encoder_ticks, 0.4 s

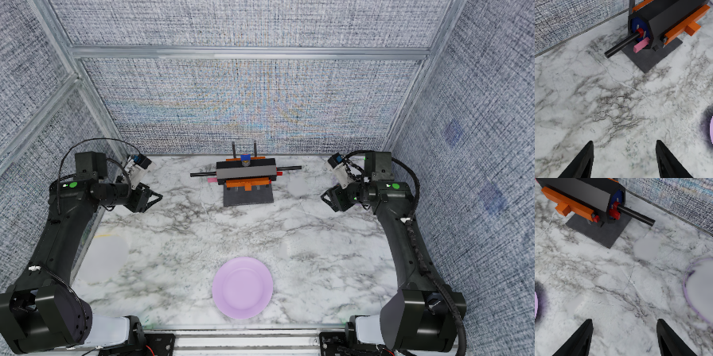R joints -3 80 77 -50 -27 -29, 361 -250 246, 57 41 -71, 58 -81 0, 59. L joints 9 82 79 -53 29 35, 360 283 245, 57 -40 -72, -57 -82 1, 54. Camera -126 -51 887, 65 -1 -76, -1 -100 1
2016,2957,2925,1482,1746,1713,59,2155,2976,2946,1444,2378,2445,54

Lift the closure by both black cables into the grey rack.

2013,2958,2923,1468,1761,1712,59,2155,2977,2941,1440,2366,2448,55
